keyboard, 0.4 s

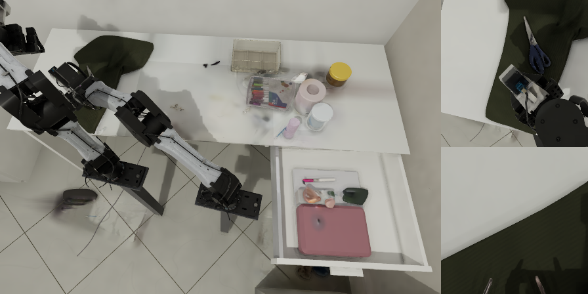R -540 829 582, -59 70 40, 56 0 83, 42. L -546 558 541, -7 90 43, 98 0 18, 95. Camera 877, 0 91 41, 100 0 0

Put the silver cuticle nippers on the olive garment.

R> f1 x42
